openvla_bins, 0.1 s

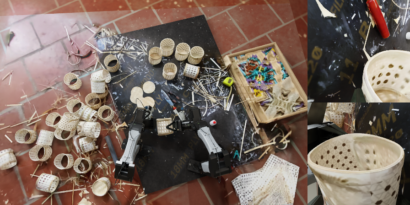R 106 153 1293, -89 15 44, 44 1 90, 83. L 20 136 1333, 66 4 75, 75 -11 -65, 0. Camera 1423, 0 -26 -96

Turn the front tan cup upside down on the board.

128 128 128 94 132 146 228 128 128 128 127 128 128 0
